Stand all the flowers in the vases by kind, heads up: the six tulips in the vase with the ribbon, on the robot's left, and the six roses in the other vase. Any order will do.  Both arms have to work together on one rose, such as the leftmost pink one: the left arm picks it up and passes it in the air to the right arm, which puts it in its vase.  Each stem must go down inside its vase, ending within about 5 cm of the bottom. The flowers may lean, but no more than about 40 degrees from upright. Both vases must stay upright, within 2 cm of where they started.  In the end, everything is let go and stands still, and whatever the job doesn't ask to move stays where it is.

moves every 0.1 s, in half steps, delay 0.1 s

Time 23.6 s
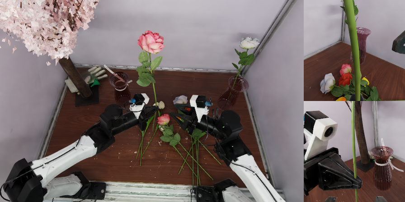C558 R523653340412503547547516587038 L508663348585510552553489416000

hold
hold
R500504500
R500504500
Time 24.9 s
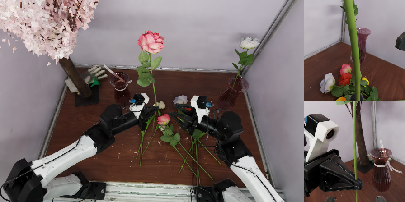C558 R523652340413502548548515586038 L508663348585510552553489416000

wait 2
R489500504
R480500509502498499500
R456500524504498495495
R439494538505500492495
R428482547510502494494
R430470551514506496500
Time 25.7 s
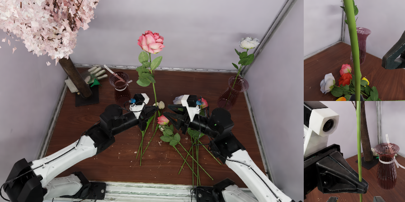C558 R515656342411508544545516588033 L508663348585510552553489416000

R441468546515508498500
R451470543513508502500
R467468534512508505500
R476468526512506505500
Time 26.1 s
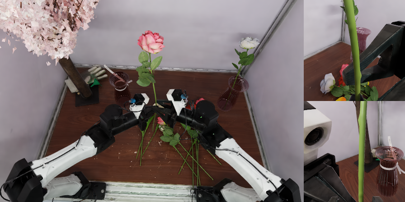C558 R506656348411510545546513588031 L508663348585510552553489416000

R487470517509504504500
R491472512509504504500
R494474510508502505469
R495474508508502505469
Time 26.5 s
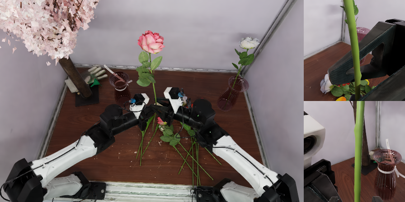C558 R504656349412509546547511587022 L508663348585510552553489416000

R495474508506502503488
R494474506506502503500
R494476506506500503500
R496478505505500504500
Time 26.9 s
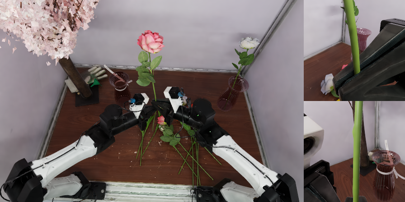C558 R504655350412509547548510587003 L508663348585509552553489416000

R497480502 L502506499
R498482501 L502506496
R500484500 L504508495
R500484500 L504508495
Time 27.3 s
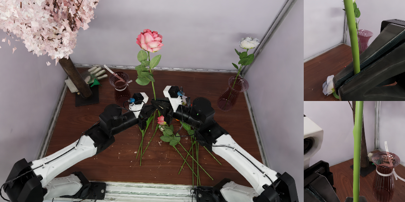C558 R503655351412508547548510587003 L507662349584508554554490417000

R500486500 L504508495498504504529
R500486500 L504508495498504504529
R500492500 L502508496498502501519
R504518500
R504532500491500493498 L497496506
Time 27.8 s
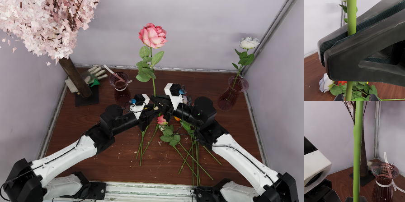C558 R503649351412502547547507588003 L508663347585511551552489415028

R503532501491500493498 L497496506
R504532500491500493498 L485494498
R502532499491500493498 L475492489
R512520493494500494498 L451496476500498500500
R521502488 L431494466497496502500
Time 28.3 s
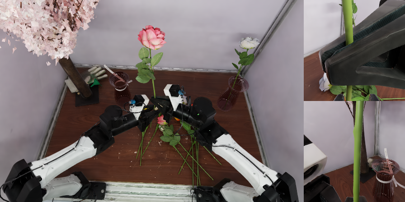C558 R503652350412505547547509588003 L507664346585511551552489415028

R546478484503504498498 L435510476491490508500
R569456483508508502498 L449530488482488513500
R560458480510506501498 L469546499479488515500
R560464488512508500498 L477562516473484518500
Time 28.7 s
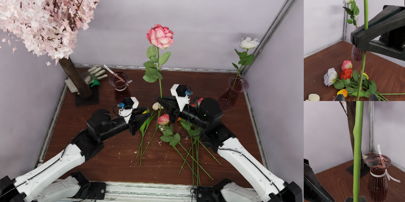C558 R509650350414506551551510585003 L499661342584510553554489417028

R562474496512510500498 L481556523473480518500
R572478504512514497498 L484554528473476518500
R577470505516516500498 L487548533473476518500
R574462503518516499498 L487540533475474517500
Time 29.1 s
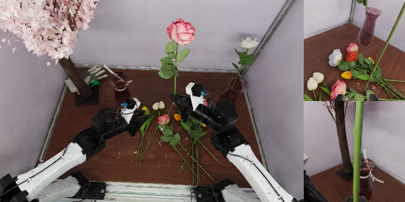C558 R522644351420501560560505580003 L497671345578527556561483423028

R575464505519516500498 L488538530475476517500
R575464505518516499498 L487538529475476517500
R576464506521516499498 L487542529475474517500
R573460506521516499498 L487542529475474517500
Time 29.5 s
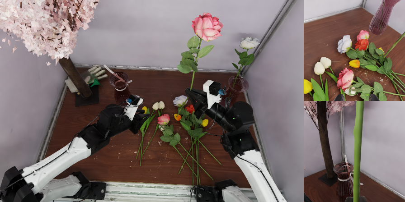C558 R537639354428496570570500572003 L497678349570541559570480431028

R572458504523516500498 L486542527475474517500
R574456503525516499498 L484540528475474517500
R574456503525516499498 L484540528475474517500
R574456500525516499498 L485540525476476519500
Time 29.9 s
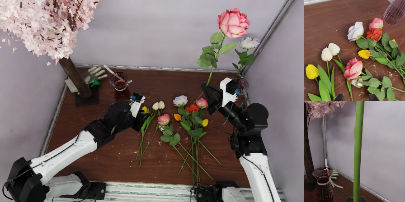C558 R551634357439490578579495561003 L496685353560554559578478442028

R574460500526516501498 L485542525475476520500
R574462500526518501498 L484542524475476520500
R575462502526518501498 L484542524475474520500
R576462504526518501498 L481544523475474520500
